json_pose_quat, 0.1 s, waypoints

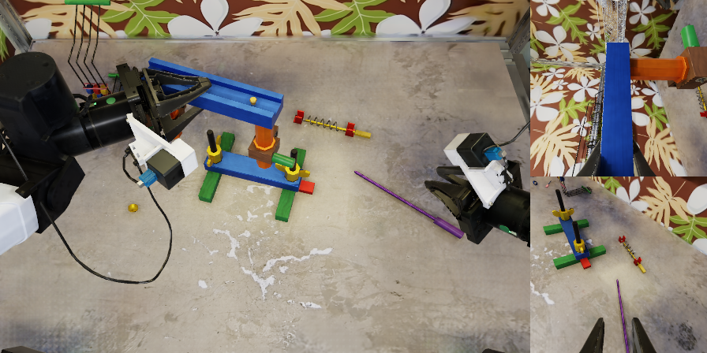R 279 -250 178, 67 54 -51, 69 -71 15, 24. L 338 82 307, 40 -91 -5, -10 1 -99, 22. Camera -6 -5 720, 48 1 -88, 1 -100 -1
{"right": {"position": [0.279, -0.250, 0.178], "rotation": [0.125, -0.790, -0.361, -0.479], "gripper": 0.024}, "left": {"position": [0.338, 0.082, 0.307], "rotation": [0.112, -0.182, 0.701, -0.680], "gripper": 0.022}}

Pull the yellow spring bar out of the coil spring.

{"right": {"position": [0.277, -0.265, 0.184], "rotation": [0.193, -0.788, -0.293, -0.506], "gripper": 0.025}, "left": {"position": [0.376, 0.054, 0.280], "rotation": [0.159, -0.203, 0.685, -0.682], "gripper": 0.000}}
